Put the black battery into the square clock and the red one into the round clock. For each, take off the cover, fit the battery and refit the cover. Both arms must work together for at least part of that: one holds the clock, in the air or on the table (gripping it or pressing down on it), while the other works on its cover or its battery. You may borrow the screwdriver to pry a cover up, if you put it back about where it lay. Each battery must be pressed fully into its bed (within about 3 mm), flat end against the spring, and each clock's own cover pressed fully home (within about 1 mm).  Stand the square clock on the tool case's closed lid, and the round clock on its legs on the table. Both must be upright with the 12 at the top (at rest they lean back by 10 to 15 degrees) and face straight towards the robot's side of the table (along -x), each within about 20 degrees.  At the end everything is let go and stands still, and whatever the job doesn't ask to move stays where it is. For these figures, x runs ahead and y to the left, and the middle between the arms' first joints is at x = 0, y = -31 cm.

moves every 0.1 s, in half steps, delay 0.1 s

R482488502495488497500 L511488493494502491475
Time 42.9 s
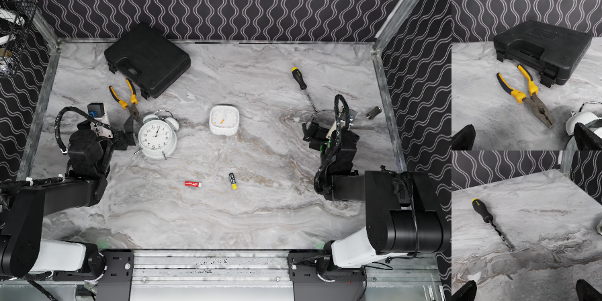C569 R578699349522543588595509471094 L421690352502534594600502497093

R464476506491478496500 L520476487490502482475
R449470509486464493500 L531468481485504469486
R438466516483454489500 L541466481480506457500
R427480514479448488500 L550480477475510452500
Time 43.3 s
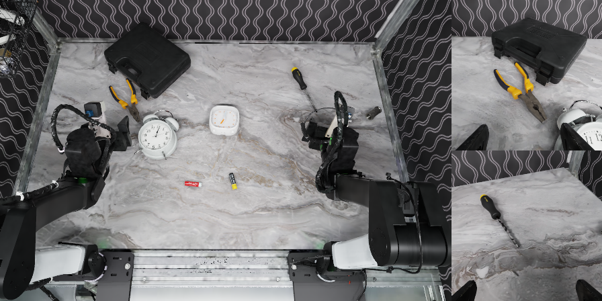C569 R575696350516546588598507479094 L423687350505538592600493497069

R420494508475446487500 L555492471468510450500
R411498506473444488500 L562496466468510448500
R409496504475442487500 L565492463467510446500
R405492505477442489500 L569488460469510445500
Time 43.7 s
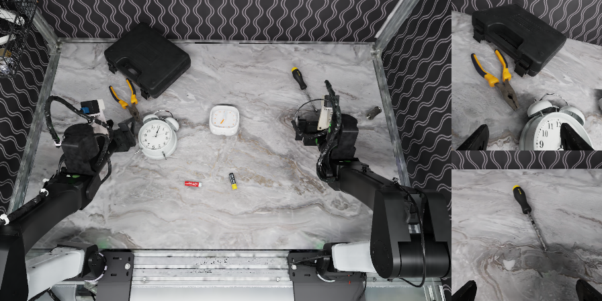C569 R565694353497555583600501503094 L430685345518547587595470496068

R402492503477444489500 L569486460469510445500
R398498502475444489500 L571484460472508447500
R398504500473444488500 L571482460472508447500
R399514496470444486500 L571480462474508446500
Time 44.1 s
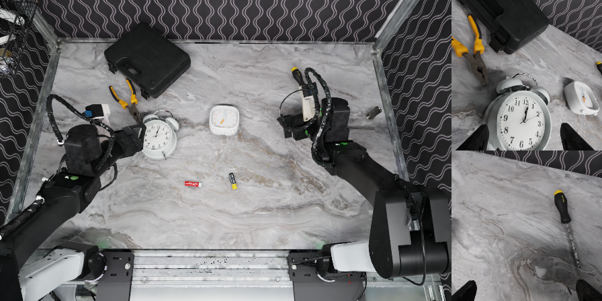C569 R551691356479562575596497529094 L440685339534553578585447500068

R400516494470444486500 L569478462474508446500
R400516492471444488500 L568478464474508446500
R402516491471446488500 L565480463474508446500
R403518489471446488500 L562484464473508444500
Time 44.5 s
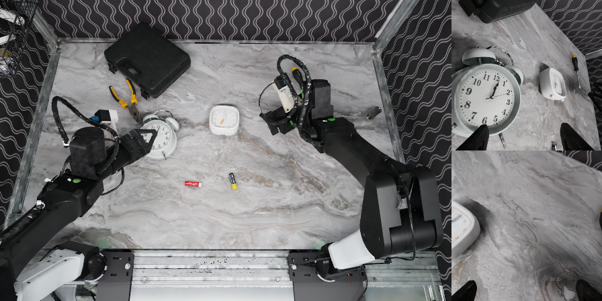C569 R537691359466572560585496553094 L449684333549553570569428506068

R405518486471444488500 L559488462473508444500
R410518483471444488500 L554488465476508446500
R416520480469446489500 L551486472478510446500
R425520476471448490500 L547490479480508449500
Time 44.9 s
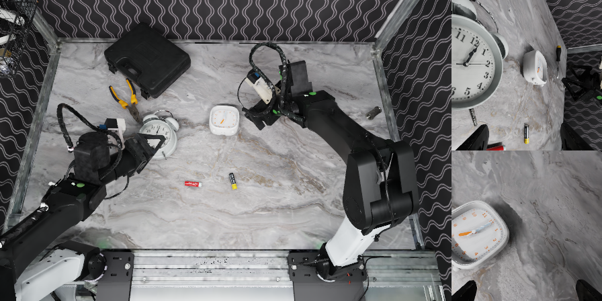C569 R523692362457580542568498573094 L456685328563548561549415517068

R432520472471450490500 L543496480482508455500
R444520468471454490500 L532488487491508467500
R449520466472458492500 L523478495499506478500
R457518464474460492500 L516474500505506487500
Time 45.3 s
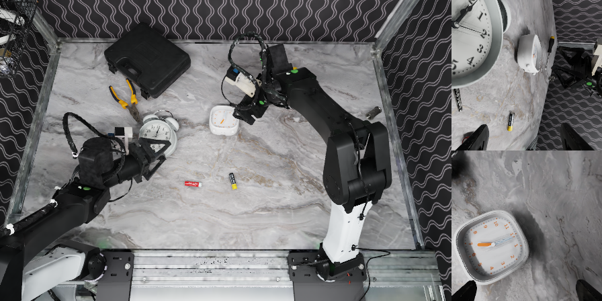C569 R513693363455585525551502586094 L461688325572543555533410527068

R461518464474462494500 L512480499506504490500
R465518465476464493500 L510488498503504495500
R467518464476466495500 L508490498503504495500
R477514462479474497500 L506494499
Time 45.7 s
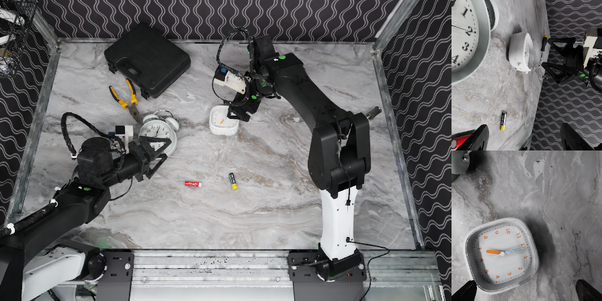C569 R508695364455589512537506593094 L462685325574539555530408525068

R480516464481480498500 L504496499
R482516465484484500500
R477516470484486500500
R474516475486488501500
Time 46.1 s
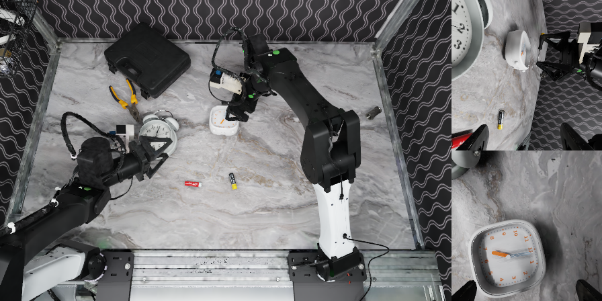C569 R506696363456590506530509595094 L463684325575537555529407524068

R472516476486488501500
R478514474488490501500
R483510477488492501500
R487506476490494502500
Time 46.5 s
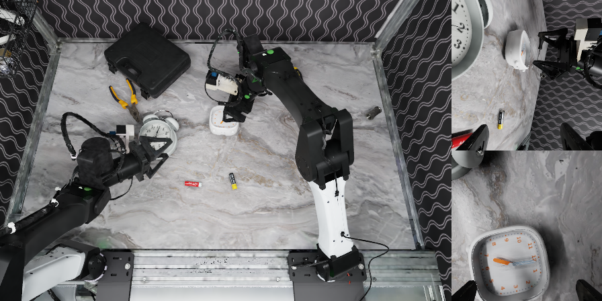C569 R504698362457590503527510596094 L463685325575537555529407524068

R487506480490494502500
R489506478490494502500
R487506478490494502500
R490504482492494502500
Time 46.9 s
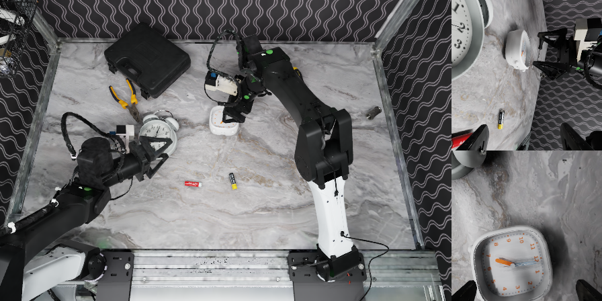C569 R503698362457590501527512596094 L463685325575537555529407524068

R493504487494496501500
R496500493
hold
hold
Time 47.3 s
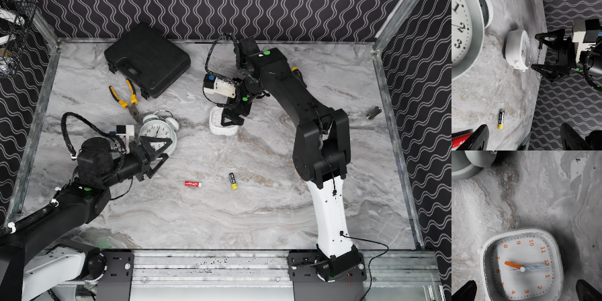C569 R502699359456590497524515596094 L463685325575537555529407524068

hold
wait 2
R505506495500486500500
R512510489500470502500
R510516488500470502500
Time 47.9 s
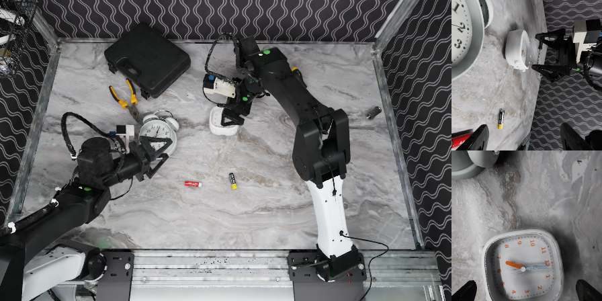C569 R502699359456590496521515597094 L463685325575537555529407524068

R509520486500474500500
R505520487500484500500
R503516493500492500500
R499520496
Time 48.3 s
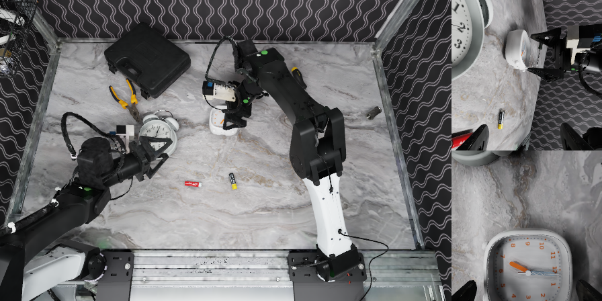C569 R502701358456589491509514599094 L463685325575537555529407524068

R497526497
R493536495
R490538494
R488536492
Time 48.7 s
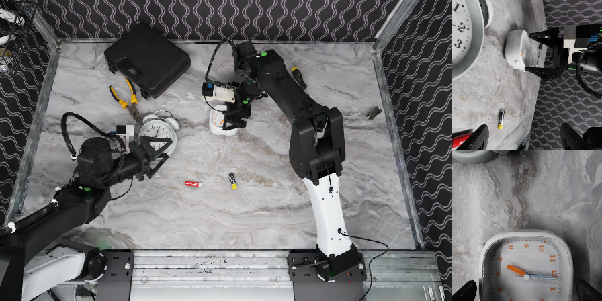C569 R501704358456589491508514599094 L463685325575537555529407524068

R490526494
R493524495
R495524497
R495528495
